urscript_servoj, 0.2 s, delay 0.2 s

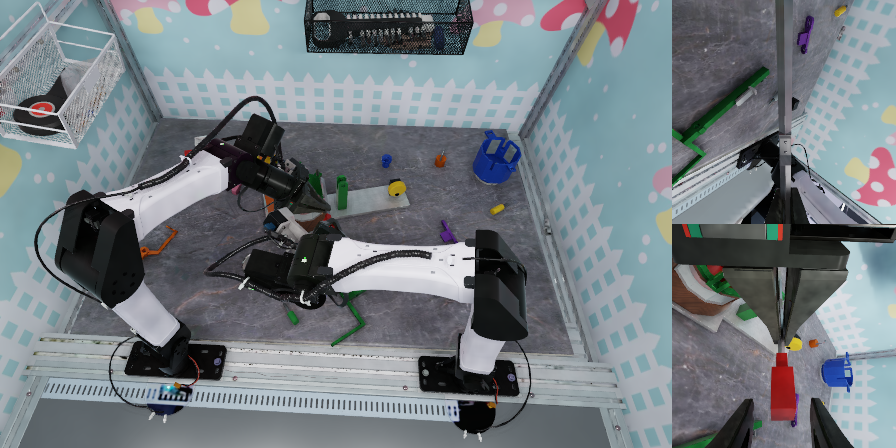R joints 80 100 84 -69 65 22, 206 -6 217, 90 -12 -43, 32 -51 80, 35. L joints -29 92 73 -38 48 -63, 274 11 200, -4 -83 -56, 34 -54 77, 5. Camera -198 -32 845, 56 2 -83, 5 -100 1
servoj([1.4018, 1.7387, 1.4576, -1.2000, 1.1298, 0.3871]) # right
rq_move(159) # right
servoj([-0.5046, 1.5972, 1.2796, -0.6699, 0.8401, -1.0917]) # left
rq_move(242) # left

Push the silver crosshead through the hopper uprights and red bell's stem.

servoj([1.3623, 1.6922, 1.4022, -1.0594, 1.0907, 0.2676]) # right
servoj([-0.5046, 1.5972, 1.2796, -0.6688, 0.8401, -1.0917]) # left
rq_move(255) # left
